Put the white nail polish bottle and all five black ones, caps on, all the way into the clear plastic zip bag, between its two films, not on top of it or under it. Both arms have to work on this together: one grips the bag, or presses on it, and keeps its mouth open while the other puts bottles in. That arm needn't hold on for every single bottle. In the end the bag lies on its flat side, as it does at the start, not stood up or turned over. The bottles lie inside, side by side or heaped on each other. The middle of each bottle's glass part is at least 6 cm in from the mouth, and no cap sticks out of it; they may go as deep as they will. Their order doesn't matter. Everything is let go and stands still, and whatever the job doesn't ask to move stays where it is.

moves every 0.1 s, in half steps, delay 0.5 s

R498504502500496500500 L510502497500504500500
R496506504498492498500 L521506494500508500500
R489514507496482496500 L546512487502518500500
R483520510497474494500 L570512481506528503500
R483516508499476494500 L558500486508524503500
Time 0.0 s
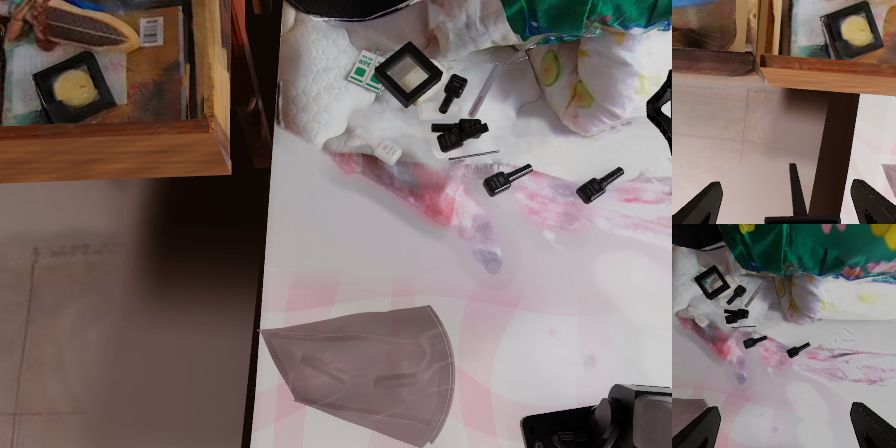C572 R583630320492589546599501516092 L410632292493590543599501514092

R479518510499472494500 L558500484508526503500
R474518513501466494500 L566508485506528501500
R472522515499464494500 L574514482506532501500
R470524517499462492500 L576510482508532501495
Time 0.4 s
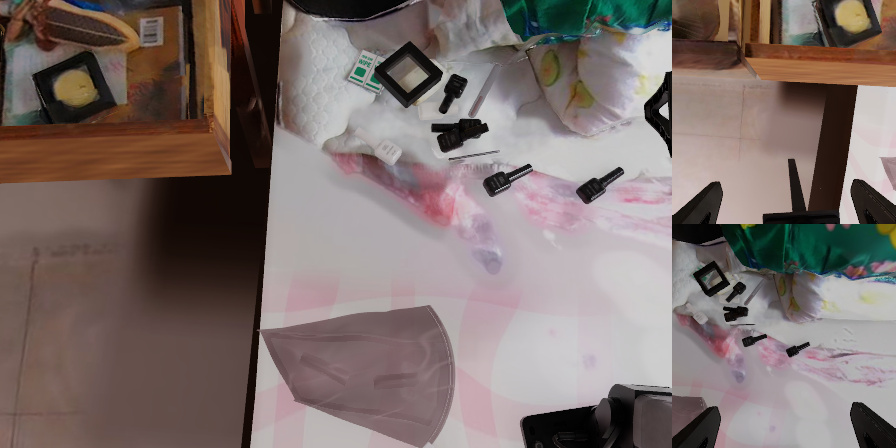C572 R583632320492589544598499519092 L414635290497591541600500509092

R468524517499460492500 L578512480508532501495
R470524515501460492500 L574514482508530501500
R470524517501460492490 L575516480506528501475
R470524515501460492490 L575516480506528499475
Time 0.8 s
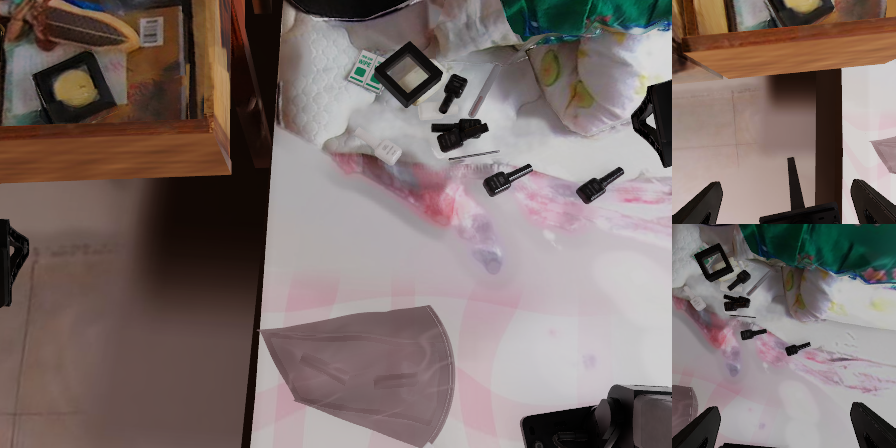C572 R582635321490591540595496531092 L425638287502591542600500494092

R468524515501460492495 L572516481506526499488
R468526515501460492474 L572516481506526499475
R468528517501460492474 L575518480506526499475
R470528515501462492488 L571518479506524499488
